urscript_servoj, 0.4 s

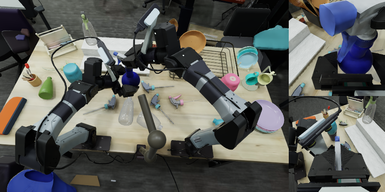R joints 40 79 81 -32 -28 -11, 268 85 349, 29 86 -42, 94 -35 -6, 15. L joints -14 54 36 -14 41 21, 264 56 205, 46 -78 -42, -85 -52 3, 84. Camera -186 -20 849, 49 2 -87, 7 -100 1
servoj([0.6913, 1.3790, 1.4210, -0.5536, -0.4959, -0.1938]) # right
rq_move(215) # right
servoj([-0.2401, 0.9496, 0.6316, -0.2522, 0.7086, 0.3728]) # left
rq_move(26) # left

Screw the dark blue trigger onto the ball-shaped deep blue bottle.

servoj([0.7498, 1.3459, 1.3926, -0.5379, -0.3532, -0.1225]) # right
rq_move(255) # right
servoj([-0.2962, 0.8899, 0.6001, -0.2251, 0.5946, 0.2831]) # left
rq_move(134) # left
